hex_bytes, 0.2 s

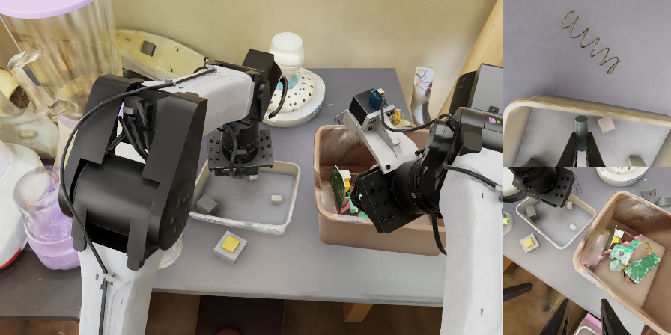R 148 475 332, -27 83 49, 88 1 48, 31. L -21 632 488, -4 98 20, 100 2 8, 10. Camera 665, 0 78 62, 100 0 0

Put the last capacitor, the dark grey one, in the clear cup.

800800800800800800AA57F67FF80C80A7FF810EF8
